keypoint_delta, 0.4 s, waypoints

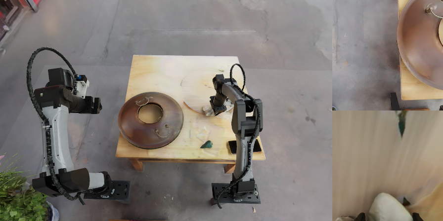R 268 914 557, -1 100 0, 19 0 -98, 43. L -333 631 409, 3 90 43, 100 -1 -4, 93. Camera 935, -2 85 53, 100 2 0

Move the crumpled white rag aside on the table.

R500502500503500489497500511 L500500500
